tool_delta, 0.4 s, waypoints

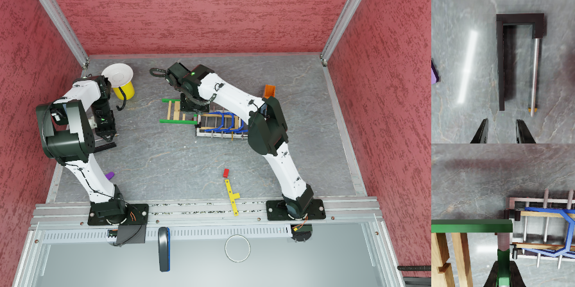R -71 797 546, -5 96 26, 100 6 -2, 12. L -400 854 466, -14 97 -19, -32 14 94, 28. Camera 917, 0 89 46, 100 0 0

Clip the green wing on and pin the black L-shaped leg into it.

R498510526493501503488 L500500500500500500501
